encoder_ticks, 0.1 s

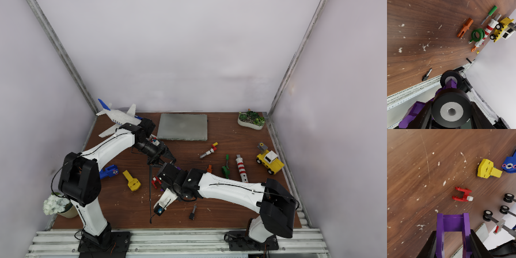R joints 64 90 66 -35 3 -85, 179 45 132, 28 43 -86, 44 74 51, 36. L joints -23 106 85 -63 50 -44, 284 44 161, -23 -74 -63, 42 -66 62, 47. Camera -120 -53 896, 63 -1 -78, -1 -100 1
2775,3073,2796,1649,2083,1079,36,1784,3258,3012,1330,2621,1547,47

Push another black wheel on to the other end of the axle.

2775,3073,2796,1649,2083,1079,22,1784,3253,2998,1344,2623,1531,34
